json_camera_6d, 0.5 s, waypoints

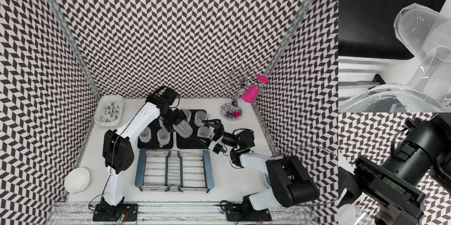R 146 82 744, -95 -30 6, 24 -85 -47, 91. L 61 69 842, 57 50 66, 75 -64 -16, 73. Camera 887, 0 -63 -78
{"right": {"position": [0.146, 0.082, 0.744], "rotation": [-0.194, 0.433, -0.880, 0.239, -0.850, -0.470], "gripper": 0.091}, "left": {"position": [0.061, 0.069, 0.842], "rotation": [-0.341, -0.584, 0.737, 0.750, -0.642, -0.162], "gripper": 0.073}}

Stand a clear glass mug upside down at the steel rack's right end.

{"right": {"position": [0.139, 0.083, 0.753], "rotation": [-0.196, 0.416, -0.888, 0.229, -0.861, -0.454], "gripper": 0.091}, "left": {"position": [0.048, 0.042, 0.790], "rotation": [-0.165, -0.353, 0.921, 0.455, -0.856, -0.247], "gripper": 0.032}}
